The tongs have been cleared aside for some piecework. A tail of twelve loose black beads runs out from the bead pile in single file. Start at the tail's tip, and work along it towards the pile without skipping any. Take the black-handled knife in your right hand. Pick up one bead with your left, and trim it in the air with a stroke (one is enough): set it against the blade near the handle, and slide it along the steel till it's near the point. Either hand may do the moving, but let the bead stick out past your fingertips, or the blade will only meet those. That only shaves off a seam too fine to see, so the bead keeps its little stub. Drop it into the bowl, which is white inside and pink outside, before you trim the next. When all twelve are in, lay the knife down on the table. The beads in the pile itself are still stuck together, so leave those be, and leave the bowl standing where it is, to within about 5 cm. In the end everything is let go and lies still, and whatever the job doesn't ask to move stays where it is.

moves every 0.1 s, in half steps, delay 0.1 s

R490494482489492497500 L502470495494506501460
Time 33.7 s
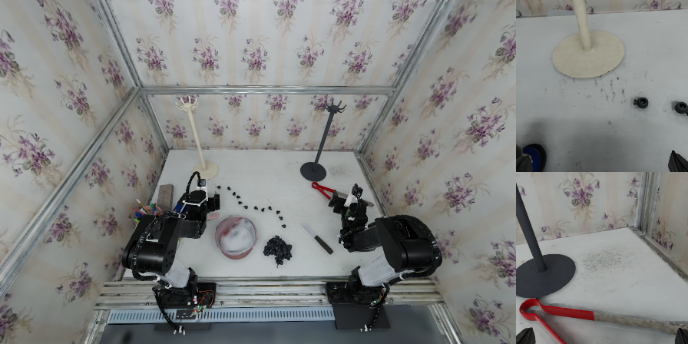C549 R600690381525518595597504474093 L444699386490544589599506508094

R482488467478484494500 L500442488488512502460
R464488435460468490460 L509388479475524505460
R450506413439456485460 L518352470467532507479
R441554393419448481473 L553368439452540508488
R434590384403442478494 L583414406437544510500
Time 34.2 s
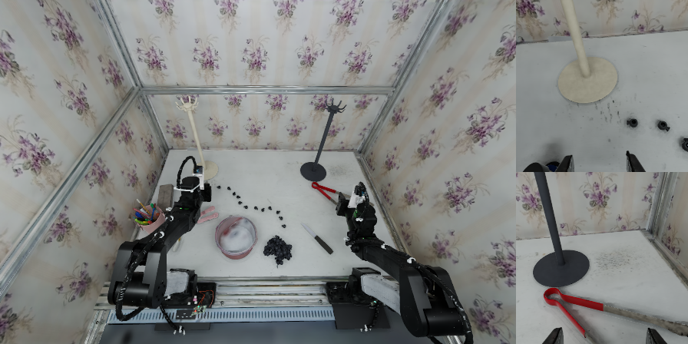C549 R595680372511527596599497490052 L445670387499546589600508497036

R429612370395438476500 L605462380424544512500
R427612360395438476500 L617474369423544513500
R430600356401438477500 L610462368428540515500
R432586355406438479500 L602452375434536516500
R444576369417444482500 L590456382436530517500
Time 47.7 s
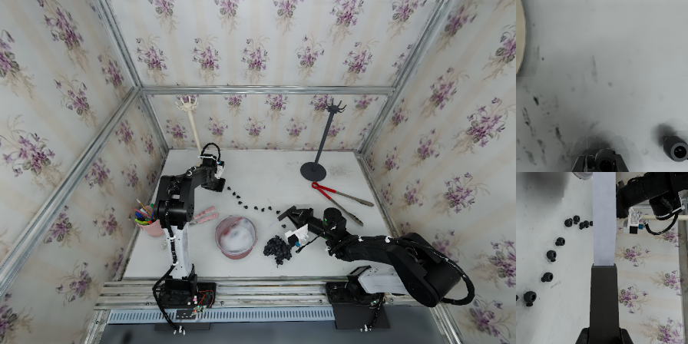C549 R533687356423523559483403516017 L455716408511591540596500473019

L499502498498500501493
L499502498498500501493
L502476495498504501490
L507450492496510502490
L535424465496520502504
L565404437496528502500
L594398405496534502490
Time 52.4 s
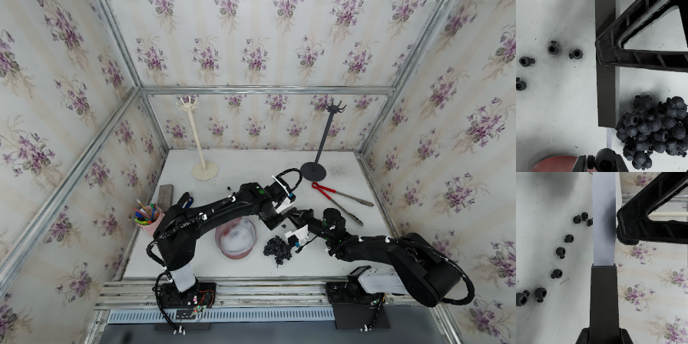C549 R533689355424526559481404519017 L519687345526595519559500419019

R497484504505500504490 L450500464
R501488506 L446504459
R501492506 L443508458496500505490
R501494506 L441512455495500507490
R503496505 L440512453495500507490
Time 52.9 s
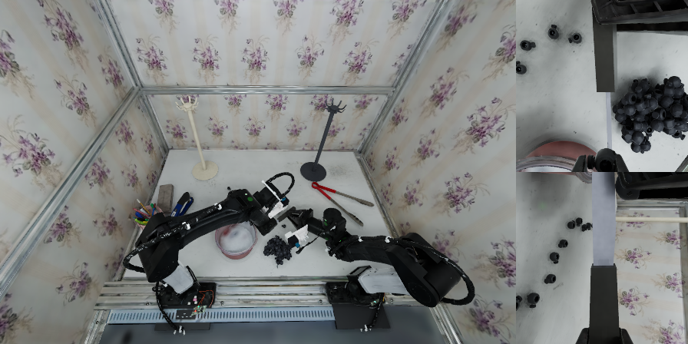C549 R532688355422524558482403516017 L512686340530593521559500419019

R502498504 L438512454493500508490
R502498504 L414504465495500507490
R502500504 L392496477497500504490
L381524499502500499490
R502512499 L391546521507504492490
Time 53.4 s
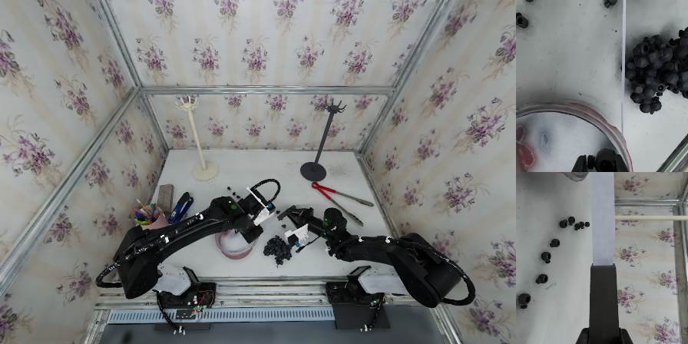C549 R532686356422521559485402515017 L497688335526594521561501421019

R503516496496500493490 L432570522508510489490
R503518496496498493490 L470576521508514486490
R503516496496498493490 L504552520512516484490
R501516497497498495490 L515530524514514481490
R498512496 L519506526514510483519
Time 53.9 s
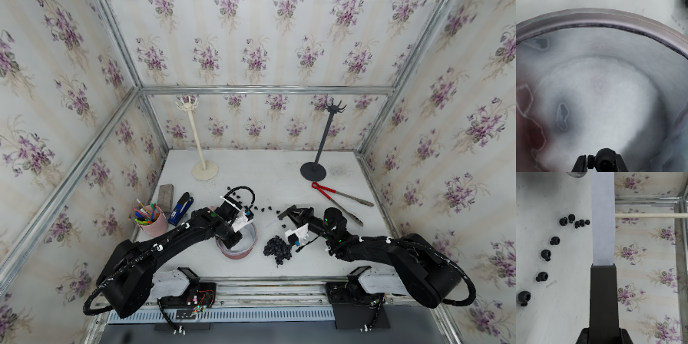C549 R533686356423522560484402516017 L482704336525595520562500422019

R499506498 L518494520511508487519
R499506498 L516462521508508489514
R499506498 L510436522505506493500
R499504498 L501408559505500493500
R499504498 L491390592505496493500
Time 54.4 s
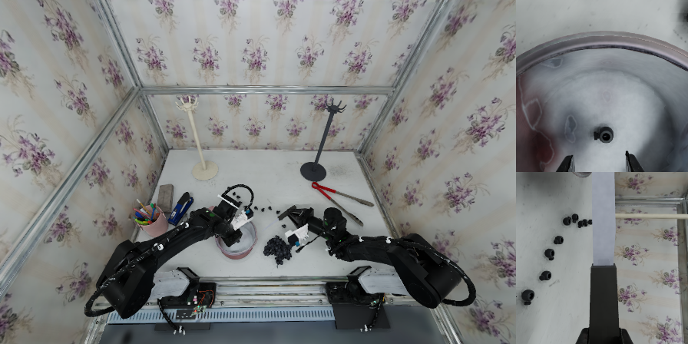C549 R533687356423523560483403515017 L482701339529593523561500421036

L475426624502488495500
L466468633498486496500
L463510637496486497500
L468524641500486496500
L474528651508486493500
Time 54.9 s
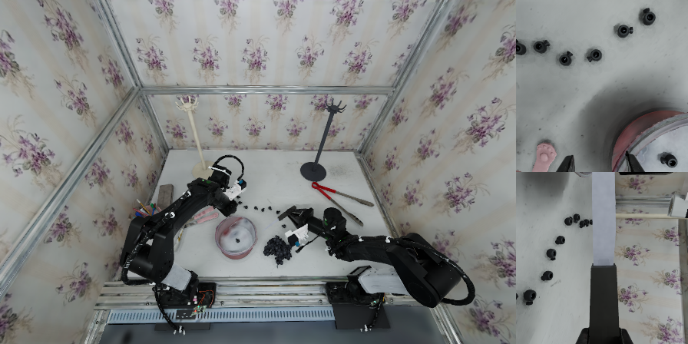C549 R533687356423523559483403516017 L476693365525593526573499431036

L477530661511484491500
L479530660514484492500
L478530656514484492500
L480524634514484492500
L481520618512484493500
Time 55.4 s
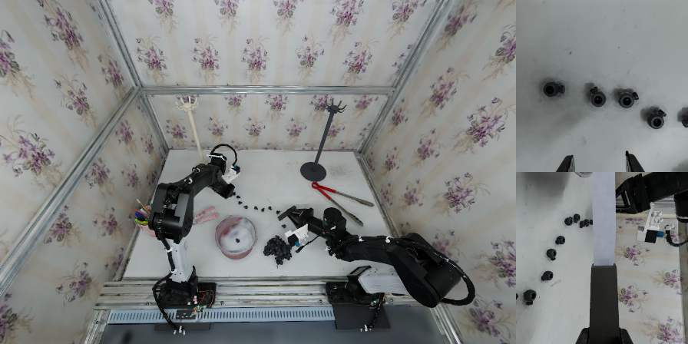C549 R533687356423523559483403516017 L469705393522593528581499441036

L487526580511488494500
L493534554509494495500
L496532530509496495500
L496528523507498496500
L495524516505498497500
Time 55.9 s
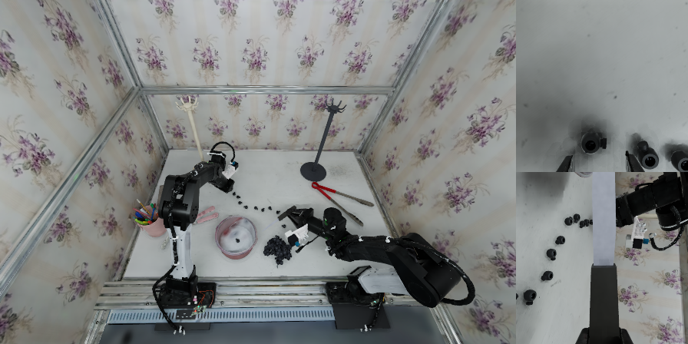C549 R533687356423523559483403516017 L468712404521592532584500446036

L496524514
L494518510
L495512507
L496506509
L496504509
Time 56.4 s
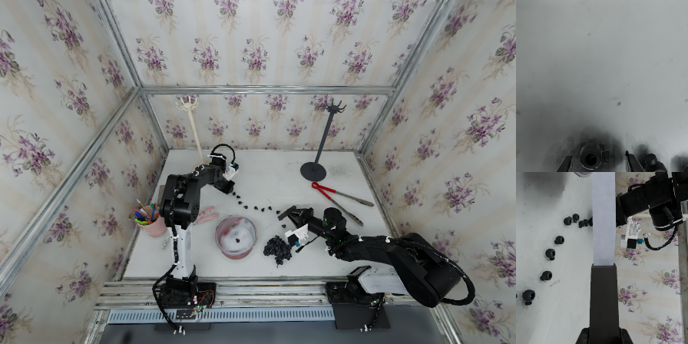C549 R533687356423523559483403515017 L468715405522592533584500446036

L495506507
L495506507
L494506506
L495504503
hold
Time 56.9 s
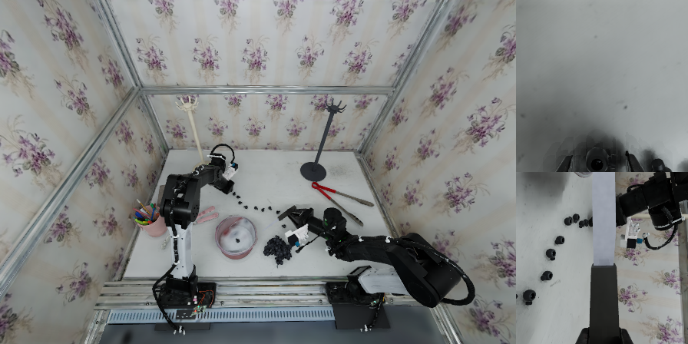C549 R533687356423523559483403516017 L467716406521591534584500446036

hold
L504500498
L504500498
L504500498
hold
L502500499500500500475
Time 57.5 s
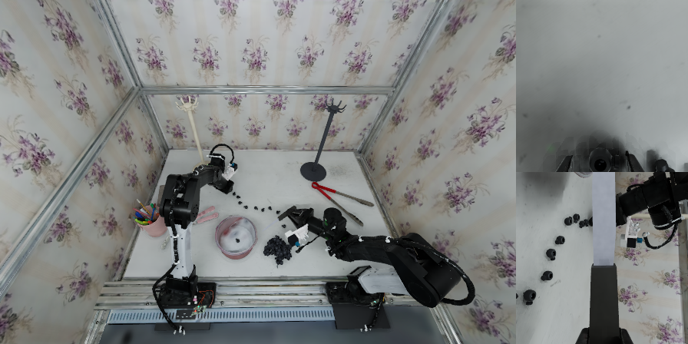C549 R533687356423523559483403516017 L467716406522591535585500447036

L502500499500500500475
L502500499500500500486
L502498499500500500494
L503498501502500499494
L503498501502500499494
L505470497500504500504
L508444493500508500500
L538416461499514503500
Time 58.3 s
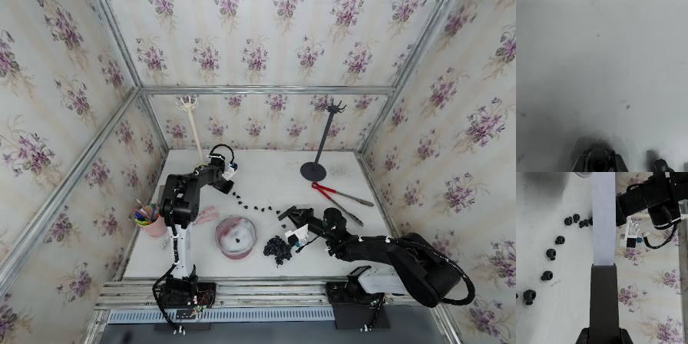C549 R533687356423523559483403516017 L467716405522592533585499447019

L565390432499520503500
L592376406502524504500
L602382387503524505500
L593406375497518506500
L584424374493514508500
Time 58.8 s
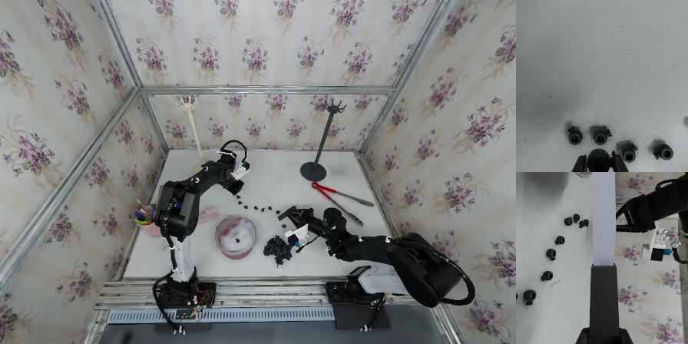C549 R533687356423523559483403516017 L485698389527591530575499434019

L578428377492512511500
L577424375494512510500
L577420378496510509500
L578412384498510508500
L573418396501508506500
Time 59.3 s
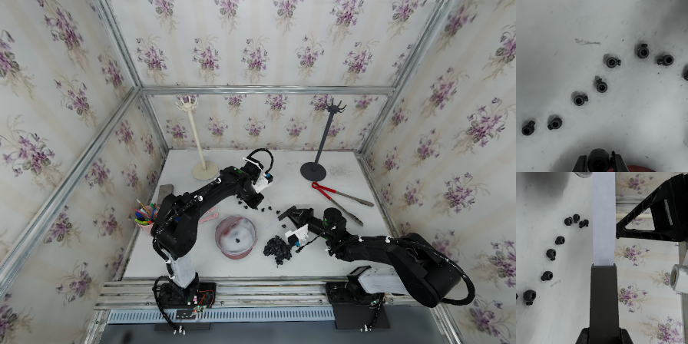C549 R533687356423523559483403516017 L504689367527594521565497424019

L566432404503506505500
L549460418501504506500
L538476433503502505500
L524482457505500504500
L516484475506498503500
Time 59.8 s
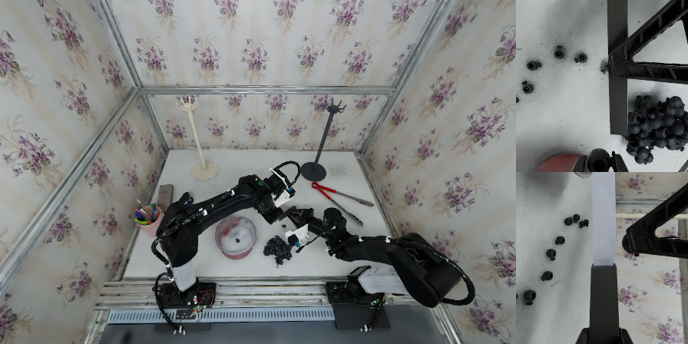C549 R533687356423523559483403516017 L519683347527595515558497418019

L504484491506496503500
L498484501508496502500
L494484506507496501500
L496482505505498502500
L496484505505498502500
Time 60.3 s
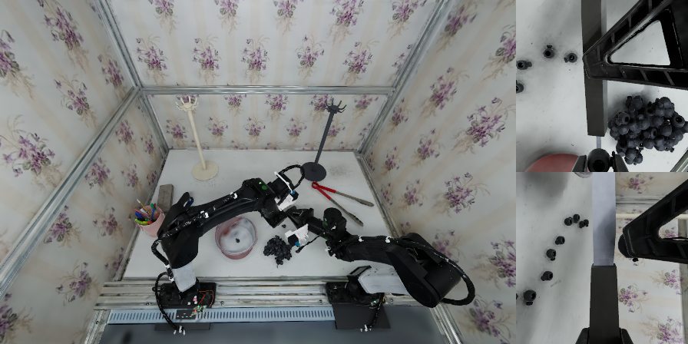C549 R533687356423523559483403516017 L521683345526595516559497419019

L496484505505498502500
L496482505507498501500
L499484503
L500484500
L500486500
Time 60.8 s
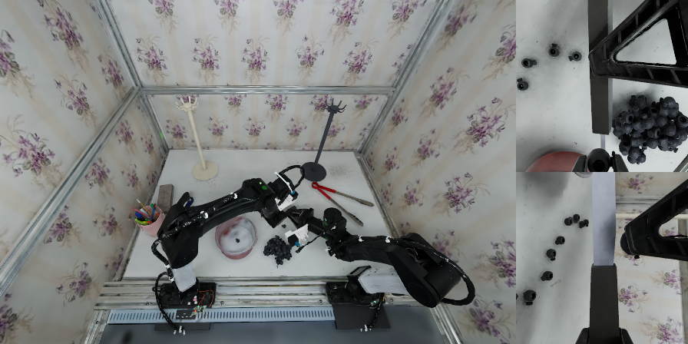C549 R533687356423523559483403516017 L520683346524595518559500420019

L498488501
L500490500
L500494500
hold
hold
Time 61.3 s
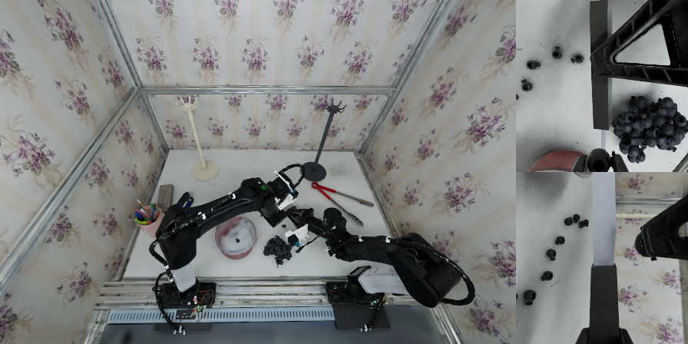C549 R533687356423523559483403516017 L520681346525595519559500420019

hold
L500510500498502501490
L501518497
L501524497
L503528496
L497530495
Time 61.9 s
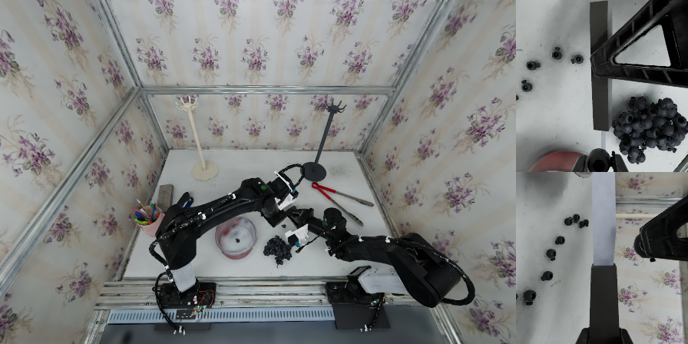C549 R533687356423523559483403516017 L520682346525595519559500420019

L497526495
L489522488
L480516481
L469514473
L463514470
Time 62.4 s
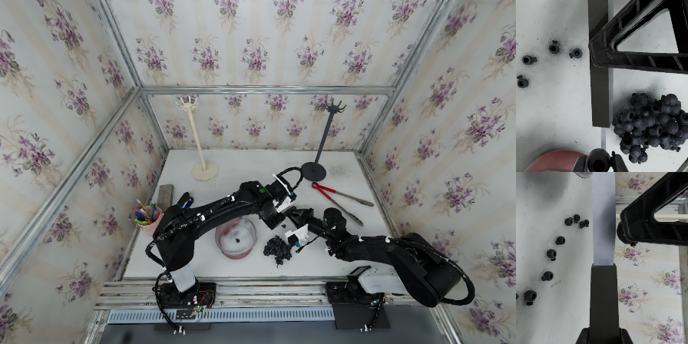C549 R533687356423523559483403516017 L518684344525595519559500420019

L462518468
L461518467
L461520467
L461522467
L463520466
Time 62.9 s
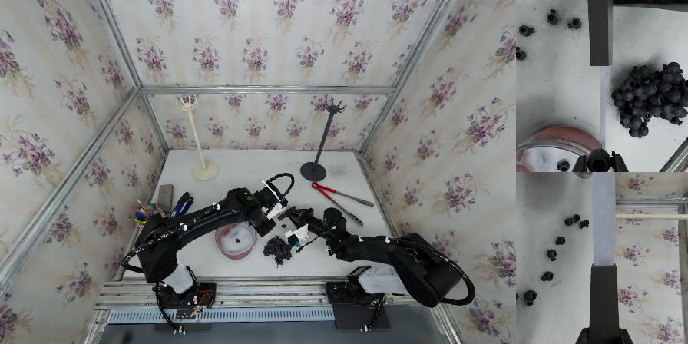C549 R533687356423523559483403516017 L510684338525595519559501420018

L463518466
L442510482501500497490
L419504499502500495490
L411538521503502494490
L417576539503504494490
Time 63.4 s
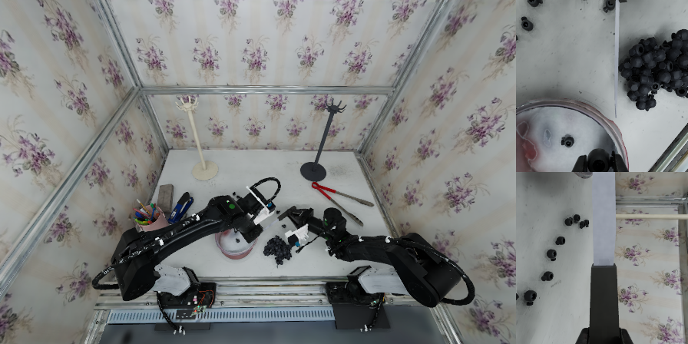C549 R533687356423523559483403516017 L498684335527594523562501421018

L447608529502510495490
L476612522502514495490
L502580517506516490490
L511556519507514487490
L513536516506510490527
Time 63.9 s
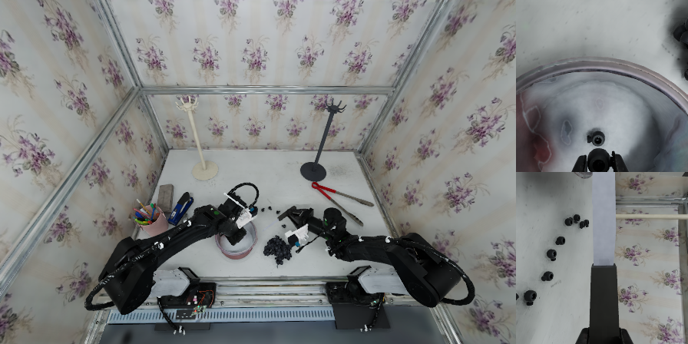C549 R533687356423523559483403516017 L486700339528593523562501422018

L512524509503508494527
L508490510498508496519
L501462511496506497500
L491436550495520498500
L482424588495534498500
